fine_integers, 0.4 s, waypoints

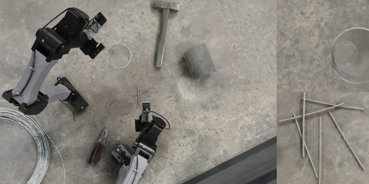R 229 -91 101, 33 44 -83, 79 -62 -1, 16. L 274 273 313, 45 1 -89, 0 -100 0, 92. Camera 241 -27 1134, 3 4 -100, 76 -65 0
22856,-9150,10126,-25022,-12102,-7418,1602,27416,27303,31259,-30495,-55,-7333,9200

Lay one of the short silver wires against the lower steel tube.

25817,-5009,3801,-25178,-12002,-7420,1620,27415,27299,31262,-30497,-54,-7334,9200
